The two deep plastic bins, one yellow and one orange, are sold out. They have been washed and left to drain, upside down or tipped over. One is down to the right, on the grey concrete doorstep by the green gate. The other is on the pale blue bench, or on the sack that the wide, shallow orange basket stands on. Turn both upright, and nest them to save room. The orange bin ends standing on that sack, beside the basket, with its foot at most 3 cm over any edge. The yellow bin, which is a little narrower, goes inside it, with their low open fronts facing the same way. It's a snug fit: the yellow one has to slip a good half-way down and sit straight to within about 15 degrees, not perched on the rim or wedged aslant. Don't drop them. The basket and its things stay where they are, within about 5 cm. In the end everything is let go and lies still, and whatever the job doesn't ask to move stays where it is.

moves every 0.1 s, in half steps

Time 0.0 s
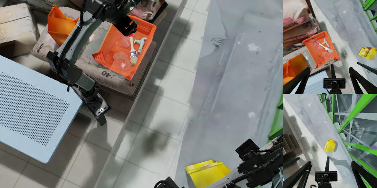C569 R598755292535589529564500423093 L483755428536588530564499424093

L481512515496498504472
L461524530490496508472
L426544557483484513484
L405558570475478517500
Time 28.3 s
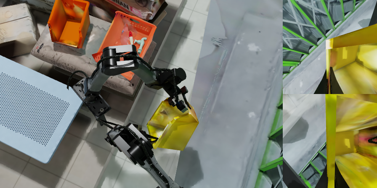C569 R519847326588543523525420555009 L554823358565552444424547455005

R500498504 L506502506
R500498504 L506502506
R500498504 L506502506
R500498504 L506502506
L506502506
R498498504 L506502508
R498498504 L504502506
R498498504 L502500504
R498498504 L502500504
R498498504 L502500504
R498498504 L502500504
R498498504 L502500504
R498498504 L502500504
R498498504 L502500504
R498498504 L502500504
R498498504 L502500504
R498498504 L502500504
R498498504500500500540
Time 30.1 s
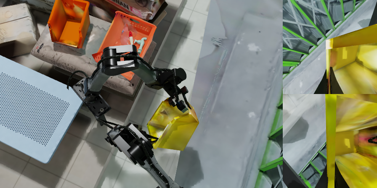C569 R519847326588542523524420555014 L555823358565552445424548456005

R498498504500500500540
R498502500500502502536
R497514486496508508508 L498486490492502500497
R497516484496510510500 L498486490492502500497
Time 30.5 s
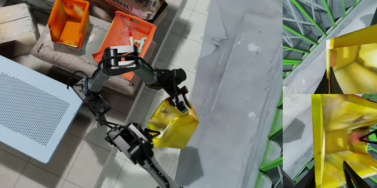C569 R519844329588538528518418554055 L555825359566554448425550457004

R497520480495512512500 L498486490492502500497
R499520480495512512500 L498486492492502500497
R499520480495512512500 L498486492492502500497
R478498465492516508500 L498486492492502500497
R460478448488520503500 L498486492492502500497
R427464441490518504500 L498486492492502500497
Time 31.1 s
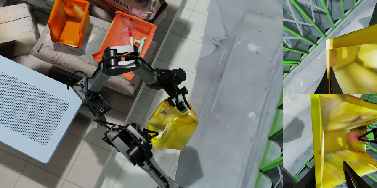C569 R515841328589537528517418555055 L554825358564553445423547456005

R407462442492516506500 L502488498
R416478452494514510500 L499468520492490502497
R434498459495516512500 L490450536482484509497
R476520455488522511500 L471416565469472515497
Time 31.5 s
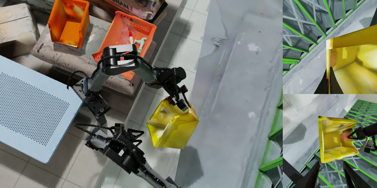C569 R499833327585538536515416552055 L554823362566553448425545451004

R500534454486526509500 L456390588459464518497
R510538454484526509500 L438384593453460520497
R508540456486526509500 L428396587451462522497
R508540458488526511500 L413416574447462526497
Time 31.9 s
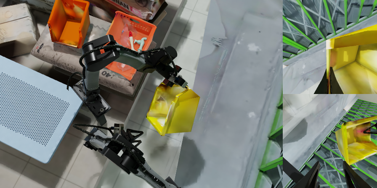C569 R499833327586536536514416553055 L548805381577549459440535428004

R508540460488526511500 L403430566443462529497
R506540460489526513500 L397438559441462527497
R506540460489526513500 L394438553439460525497
R506540460489526513500 L392440547439460521497
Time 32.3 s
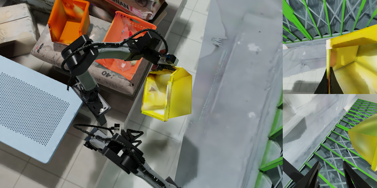C569 R499833327586536535513416553055 L535793396583548471459516410004

R506540460489526513500 L392444541437458519497
R504540460489524513500 L389452533435456515497
R504540460489524513500 L391458529435456513497
R504538464489524513500 L395462525434454511497
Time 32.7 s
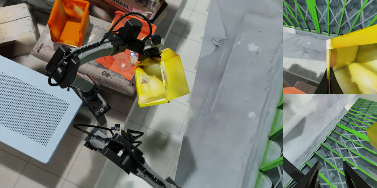C569 R499833326587536534514417554055 L518784408588546487487496401004

R504536466491522512500 L401464524434454507497
R502536466491522512500 L405466526434452503497
R502534466491522512500 L411466530436452501497
R502534466491522512500 L415468530438450499497
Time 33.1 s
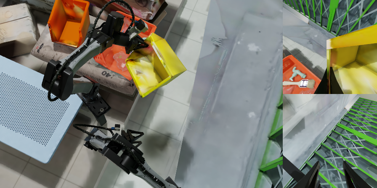C569 R499833326587537534514417554055 L503780418588548505519474405004

R503534468491522512500 L421462530440450497497
R503534468491522512500 L425456527444450492497
R503534468491520512500 L427454527446448490497
R503534468491520512500 L427458525445448488497
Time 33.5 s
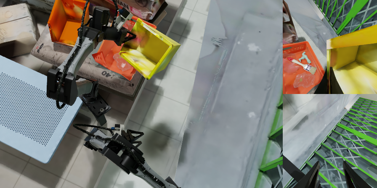C569 R499833326587537533515417554055 L489776427583551522547455424004

R503534468491520512500 L427464525445446486497
R503534468491520512500 L425466523447444486497
R502534466491520512500 L425470521447444486497
R503532468492520510500 L425472521449444486497
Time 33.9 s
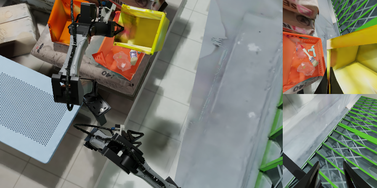C569 R499834325587538532517418554055 L476772435576554537565440453004

R503528472492518508500 L423474521449442484497
R503524476492516508500 L423480519449442484497
R501520478494514508500 L421482518449440484497
R501518478494514508500 L419480516451440482497
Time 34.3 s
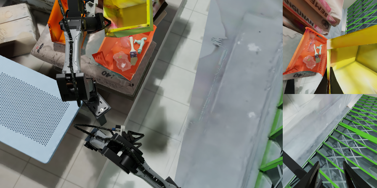C569 R499835324587539530517418555055 L462770441564561548572432490004

R501518480494514508500 L419480514453440482497
R501518480494514508500 L416480510455438482497
R501518480494514508500 L416480506457438484497
R501518480494514508500 L414480504459438484497
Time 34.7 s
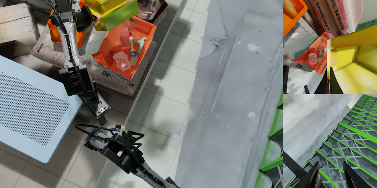C569 R499836324587539530518418555055 L447768445549569554566431528004

R501518480494514508500 L412480502459436484497
R501516482496512508500 L410482500461436486497
R501512486496510506500 L408482496461434486497
R502508490498506504500 L406484492463434488497
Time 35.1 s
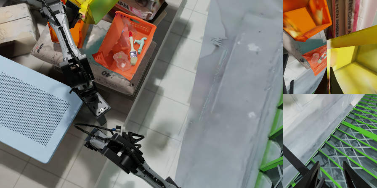C569 R499837322587542526522419555055 L430766448532577554548437561004

R502504492 L403484490466434490497
R502504494 L401490486467434489497
R502502494 L399496484472434491497
R502502494 L409508484476442493497
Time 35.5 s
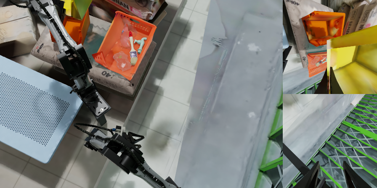C569 R499837322587542525523420555055 L413766448516585550522448582004

R502502494 L421518483480452495497
R502500496 L453528484486468493497
R502500496 L475536483490482492497
R502500496 L495524488496492494497
